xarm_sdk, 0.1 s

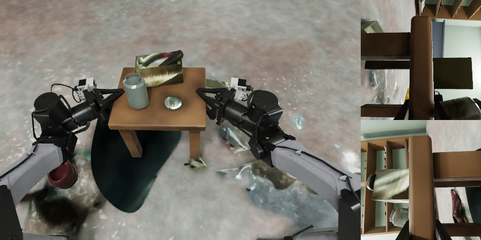R 397 -67 265, 62 78 -5, -8 0 -100, 26. L 409 167 259, 53 -85 -4, 7 0 100, 26. Camera 9 -11 803, 50 1 -87, -2 -100 -2
right.set_servo_cartesian([397.5, -66.9, 265.2, -92.9, 3.6, -38.4])
right.set_gripper_position(240)
left.set_servo_cartesian([408.8, 167.4, 259.3, 92.2, 3.4, 32.3])
left.set_gripper_position(240)

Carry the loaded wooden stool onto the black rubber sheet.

right.set_servo_cartesian([405.5, -25.6, 271.9, -91.0, 0.0, -37.4])
right.set_gripper_position(0)
left.set_servo_cartesian([406.3, 208.5, 277.7, 90.1, 0.6, 32.9])
left.set_gripper_position(0)
